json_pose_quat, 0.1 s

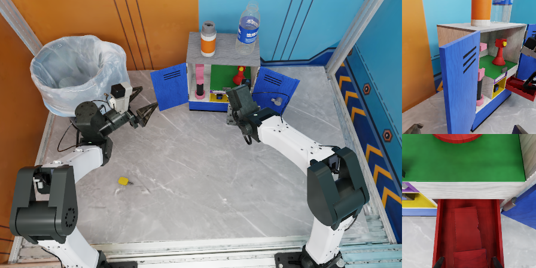R 481 -144 106, 66 -7 -75, -12 -99 0, 37. L 481 160 210, 63 -78 0, -78 -63 0, 76. Camera 2 18 860, 47 -3 -88, -5 -100 0
{"right": {"position": [0.481, -0.144, 0.106], "rotation": [0.018, 0.933, -0.055, 0.355], "gripper": 0.037}, "left": {"position": [0.481, 0.160, 0.210], "rotation": [0.306, 0.637, -0.305, 0.638], "gripper": 0.076}}

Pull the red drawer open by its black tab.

{"right": {"position": [0.474, -0.142, 0.115], "gripper": 0.043}, "left": {"rotation": [0.306, 0.638, -0.305, 0.637]}}
